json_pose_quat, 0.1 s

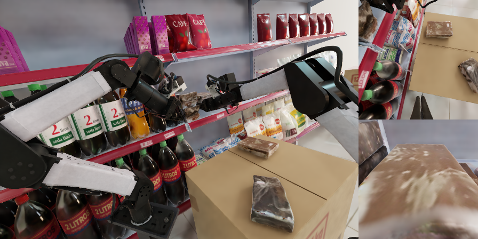R 506 157 633, 62 72 -30, 76 -65 -1, 76. L 189 190 680, 61 -36 -71, -50 -87 1, 0. Camera -252 -8 827, 87 40 -30, 36 -92 -18
{"right": {"position": [0.506, 0.157, 0.633], "rotation": [0.249, -0.734, -0.333, -0.536], "gripper": 0.076}, "left": {"position": [0.189, 0.190, 0.680], "rotation": [0.103, 0.894, -0.235, 0.368], "gripper": 0.000}}

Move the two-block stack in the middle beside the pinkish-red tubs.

{"right": {"position": [0.508, 0.158, 0.631], "rotation": [0.247, -0.734, -0.334, -0.537], "gripper": 0.036}, "left": {"position": [0.188, 0.191, 0.680], "rotation": [0.103, 0.894, -0.235, 0.367]}}
